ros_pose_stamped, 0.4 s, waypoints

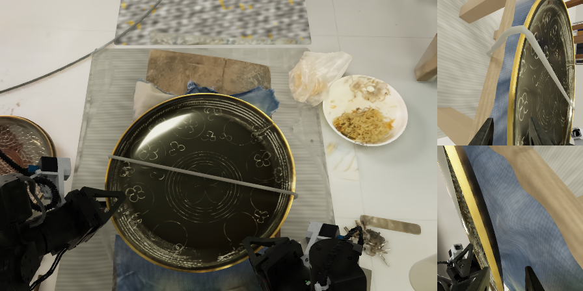R 217 -92 307, 61 55 -58, -51 -29 -81, 34. L 305 144 298, 58 -60 -56, 16 -58 80, 34. Camera 78 -36 942, 46 0 -89, -1 -100 0
right_pose: {position: {x: 0.2175, y: -0.0918, z: 0.3068}, orientation: {x: -0.788, y: 0.411, z: -0.160, w: 0.430}}
right_gripper: {position: 0.0343}
left_pose: {position: {x: 0.3049, y: 0.1445, z: 0.2978}, orientation: {x: 0.857, y: 0.209, z: 0.236, w: 0.408}}
left_gripper: {position: 0.0339}

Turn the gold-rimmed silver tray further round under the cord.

right_pose: {position: {x: 0.1975, y: -0.0512, z: 0.3063}, orientation: {x: -0.728, y: 0.492, z: -0.214, w: 0.428}}
right_gripper: {position: 0.0213}
left_pose: {position: {x: 0.3425, y: 0.1524, z: 0.3014}, orientation: {x: 0.861, y: 0.124, z: 0.172, w: 0.462}}
left_gripper: {position: 0.0214}
